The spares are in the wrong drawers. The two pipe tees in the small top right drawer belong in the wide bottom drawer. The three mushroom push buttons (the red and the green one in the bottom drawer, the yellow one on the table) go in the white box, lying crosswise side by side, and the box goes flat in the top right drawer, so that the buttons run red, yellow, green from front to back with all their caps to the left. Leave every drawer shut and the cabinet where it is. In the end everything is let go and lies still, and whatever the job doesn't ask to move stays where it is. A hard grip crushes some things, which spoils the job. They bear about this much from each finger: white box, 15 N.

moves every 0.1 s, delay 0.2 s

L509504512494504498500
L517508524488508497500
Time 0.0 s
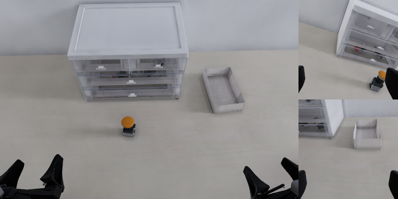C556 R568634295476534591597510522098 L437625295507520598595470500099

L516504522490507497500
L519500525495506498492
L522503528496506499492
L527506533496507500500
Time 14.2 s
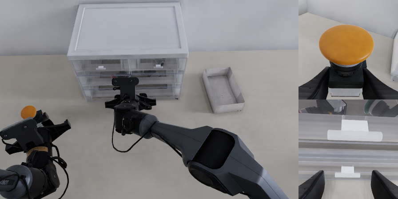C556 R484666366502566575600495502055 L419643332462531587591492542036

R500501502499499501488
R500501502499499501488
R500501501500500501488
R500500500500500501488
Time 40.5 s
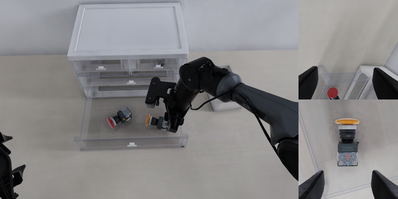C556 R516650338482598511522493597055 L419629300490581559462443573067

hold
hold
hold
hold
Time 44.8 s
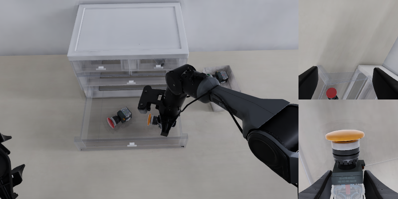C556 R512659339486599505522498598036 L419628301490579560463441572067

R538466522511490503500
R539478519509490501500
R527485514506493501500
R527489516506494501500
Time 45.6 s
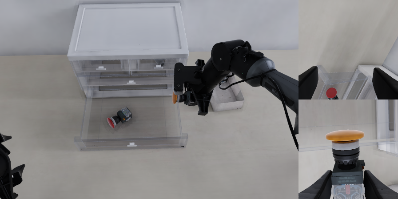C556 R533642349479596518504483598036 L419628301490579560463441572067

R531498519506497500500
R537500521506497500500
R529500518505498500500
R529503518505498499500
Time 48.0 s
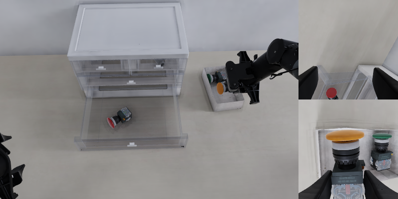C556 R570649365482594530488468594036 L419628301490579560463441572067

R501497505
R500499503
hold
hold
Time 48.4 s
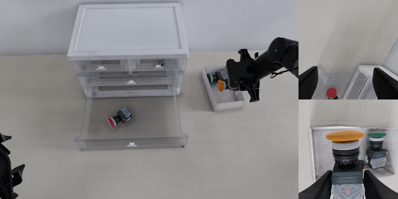C556 R571648367482593532488465593036 L419628301490579560463441572067

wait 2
R499503514503499500500
R497507529506499500500
R497508537508499500500
R496516531505499500500
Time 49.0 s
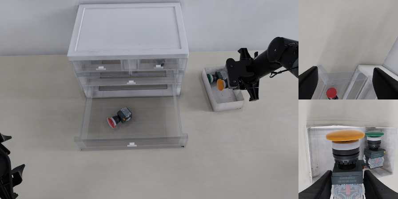C556 R571649370482592534489464592036 L419628301490579560463441572067

R495522523
R495518512
R496518505498499501500
R496516501497499501500
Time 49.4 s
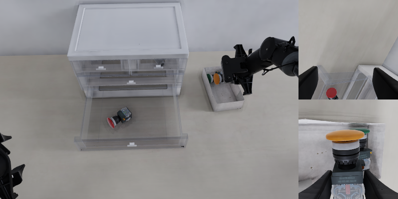C556 R571655380482590539488459590036 L419628301490579560463441572067

R496516501497499501500
R496512499
R496510499
R496508499498499500500
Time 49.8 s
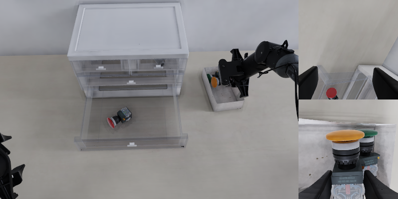C556 R570661381482591536488461592036 L419628301490579560463441572067

R497509499
R497510499498500500500
R497509499
R497509499498499500500
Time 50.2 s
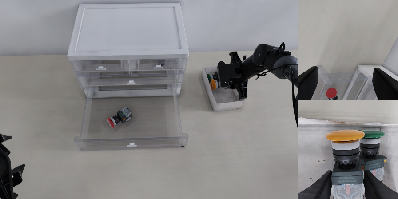C556 R570664380482592535488463592036 L419628301490579560463441572067

R497507500
R497504500
R497501499
R496500499
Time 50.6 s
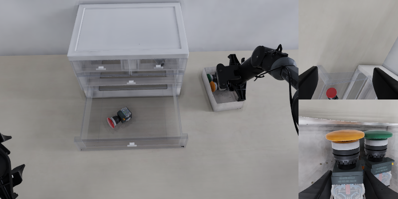C556 R570666380482593533488465593036 L419628301490579560463441572067

R497499499
R497499499
R498500499
R499500498
hold
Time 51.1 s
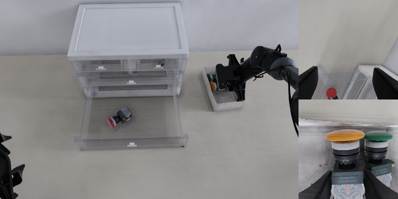C556 R570667381482593533488465593036 L419628301490579560463441572067

hold
R500500498499500500514
R500500499499500500507
hold
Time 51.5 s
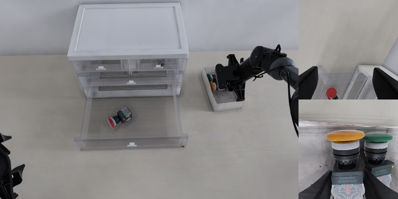C556 R570667381482593533488465593038 L419628301490579560463441572067

hold
hold
hold
hold
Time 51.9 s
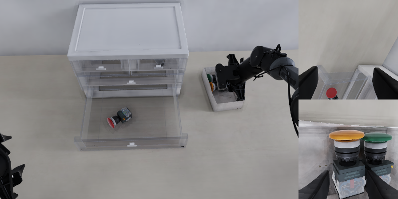C556 R570667381481593533488465593043 L419628301490579560463441572067

R500488500502500500500
R500476500505500500500
R500460500508500500500
R500448499510500500500
R485451488507498500500
R471457476504495501500
R463472469500494501500
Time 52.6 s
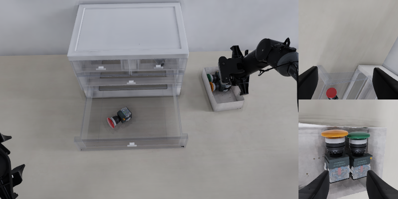C556 R569656381481590539487459590043 L419628301490579560463441572067

R460483467498493501500
R463489469497494500500
R477494478498496500500
R478494480498496500500
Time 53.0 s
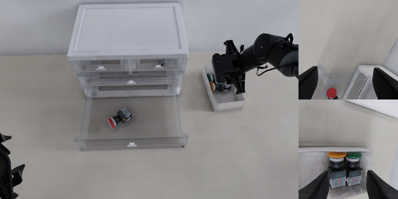C556 R557643373477589540481455587043 L419628301490579560463441572067

R476493478498496500500
R469492473497495500500
R477494479498496500500
R476494480498496500505
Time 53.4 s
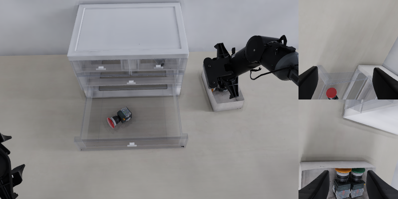C556 R549641366475589537476457587043 L419628301490579560463441572067

R473494479498495500505
R467493476497494500500
R475496481497496500500
R474497483497496500500
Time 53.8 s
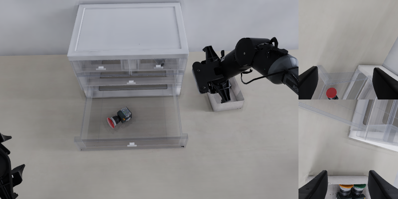C556 R542638361473590535472458586047 L419628301490579560463441572067

R471497484497496499500
R464496484497495499500
R473496489498496499500
R472502491497496499505
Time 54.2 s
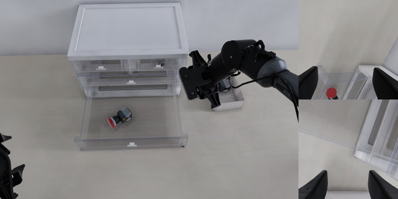C556 R530637354472591529465461585047 L419628301490579560463441572067

R468509493496496498505
R462512492495496498500
R472510494496497498500
R472511495497498498500
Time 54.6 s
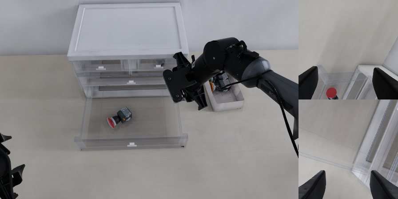C556 R521636352471592526461463584052 L419628301490579560463441572067

R469513497497498498500
R463516498497497498500
R473514497497497498500
R472514497497497498500
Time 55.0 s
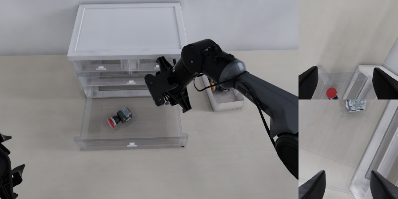C556 R509639350472593522456467583052 L419628301490579560463441572067

R468515497498497498500
R465517499498498498500
R473515498
R478513497499499499505
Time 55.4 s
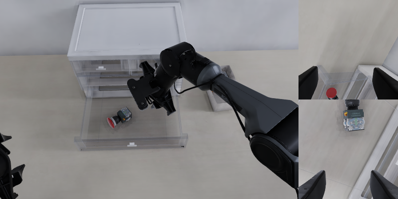C556 R500642349472594519452469582052 L419628301490579560463441572067

R481511498499499499505
R483510500500499500500
R485510500
R487509499500499499500
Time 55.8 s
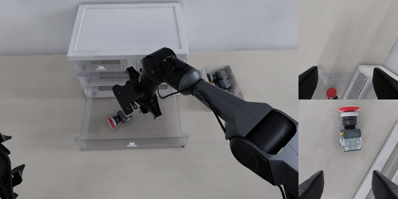C556 R490646347472595517449471581056 L419628301490579560463441572067

R489508500
R491507500
R492507499
R493507499499499500500
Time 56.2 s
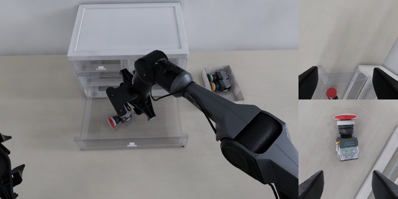C556 R485648347472595517448470580057 L419628301490579560463441572067

R493507499
R495505500
R497504500
R498503500
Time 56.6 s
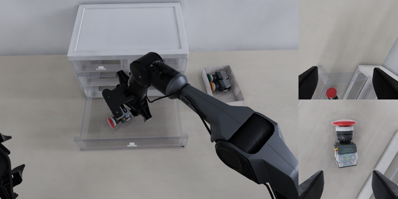C556 R483650347472595517447471580057 L419628301490579560463441572067

R499503499
R499503499
R500503499
R500503500
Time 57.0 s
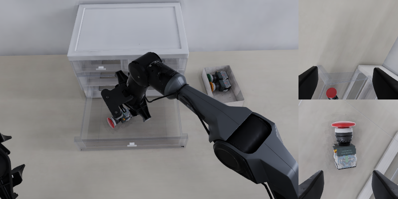C556 R482650347472595516447471580057 L419628301490579560463441572067

R500502500
hold
hold
hold
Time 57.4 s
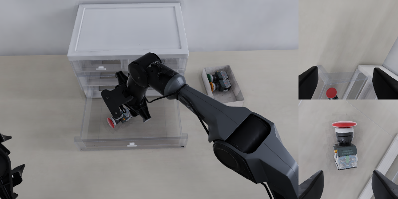C556 R482651347473595516447471580057 L419628301490579560463441572067

hold
R495512502500499499500
R492522504499498498500
R491527505499497498500
R493523504499497498500
R494517503
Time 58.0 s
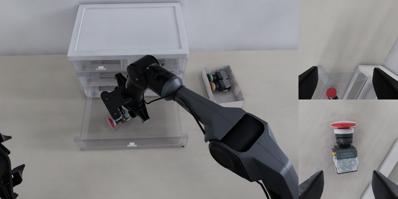C556 R481655348473595515447472580057 L419628301490579560463441572067

R495512503
R496510502
R496508502500499500500
R495507503
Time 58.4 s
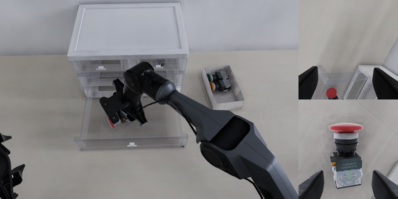C556 R480661349475596513445474579057 L419628301490579560463441572067

R495506504
R496506503
R496505503500500500500
R496503503
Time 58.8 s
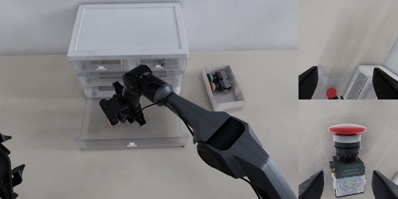C556 R479665349476596513444475579057 L419628301490579560463441572067

R497500502
R499498500500499500495
R500498500500500500495
R500498500500500500490
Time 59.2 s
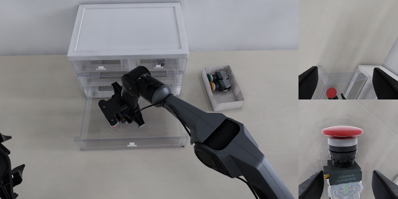C556 R478667350475596513444475579056 L419628301490579560463441572067

R500498500500500500490
R500498500500500500490
R500498500500500500490
R500499500500500500490
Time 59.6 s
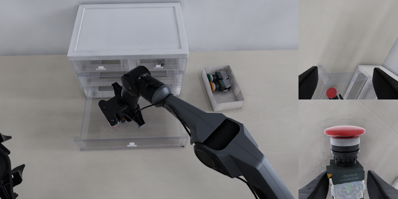C556 R478667350476596512444475579044 L419628301490579560463441572067

R500499500500500500495
R500499500500500501495
R500499500500500501495
R499499500500500500505
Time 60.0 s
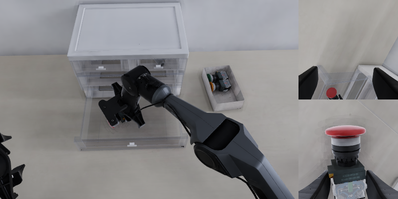C556 R478667350476596512444476579041 L419628301490579560463441571067

hold
hold
hold
hold
R502478501503500503500
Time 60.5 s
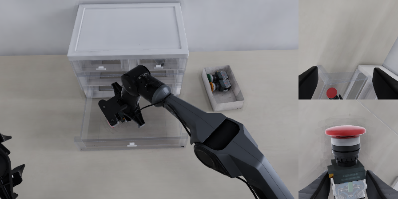C556 R478667350476596512444476579041 L419628301490579560463441571067

R504455501505500505500
R516453500506501504500
R526458501506502503500
R535471503504504502500
R543484504503505500500
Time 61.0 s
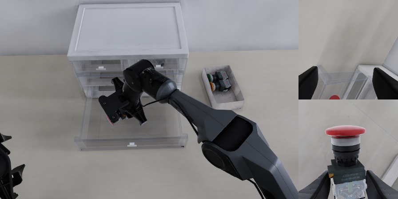C556 R480657348473595515444472578041 L419628301490579560463441571067

R546489503503505499500
R546489501503504499500
R546489501503504499500
R547489502503504499500
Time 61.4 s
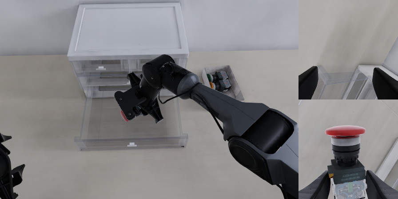C556 R493652347475595516448472580041 L419628301490579560463441571067

R547490502503505499500
R548491503503505498500
R548492505502506498500
R548493506502506498500
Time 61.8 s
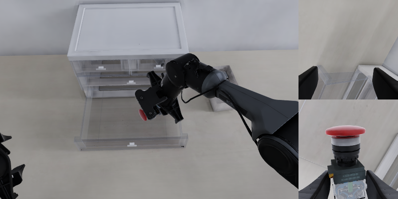C556 R508649346477596518451473583041 L419628301490579560463441571067

R549494508501507498500
R549495510501507497500
R549496512501507497500
R549497513500508497500
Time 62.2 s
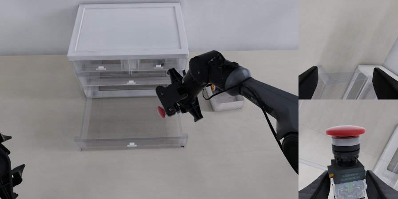C556 R520647346480596519456474586041 L419628301490579560463441571067

R549498513499508497500
R549499513498508497500
R548500514498508497500
R547500516498508497500
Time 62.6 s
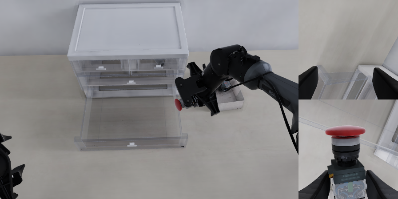C556 R536646352483596521465475590041 L419628301490579560463441571067

R546500519499509497500
R546503521498509497500
R546505521498508497500
R543505520498507497500
